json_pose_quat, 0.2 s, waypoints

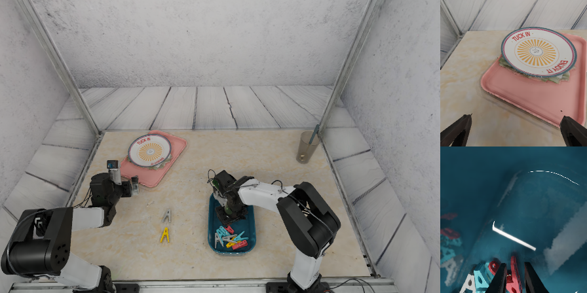R 239 -82 25, 2 19 -98, 47 -87 -15, 22. L 390 326 89, 89 5 -45, 4 -100 -2, 93. Camera -153 -57 875, 67 0 -74, -1 -100 0
{"right": {"position": [0.239, -0.082, 0.025], "rotation": [0.088, -0.966, -0.241, -0.034], "gripper": 0.022}, "left": {"position": [0.390, 0.326, 0.089], "rotation": [0.019, -0.853, -0.014, -0.522], "gripper": 0.093}}

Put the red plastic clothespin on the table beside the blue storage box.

{"right": {"position": [0.239, -0.082, 0.024], "rotation": [0.087, -0.966, -0.241, -0.031], "gripper": 0.021}, "left": {"rotation": [0.019, -0.852, -0.014, -0.522], "gripper": 0.094}}
